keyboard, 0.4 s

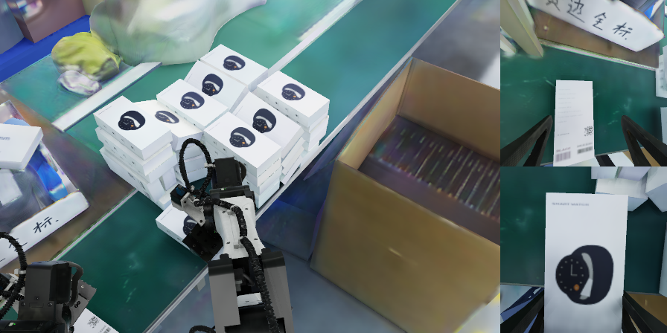R -98 855 497, -35 90 26, 57 -2 82, 79. L -357 813 322, -32 80 51, 54 -29 79, 94. Camera 912, 0 78 63, 100 1 0

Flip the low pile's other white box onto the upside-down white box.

R> a17 r33 s11 e10 j12 x10 L> d9 r24 w7 i7 e3 l9 x1
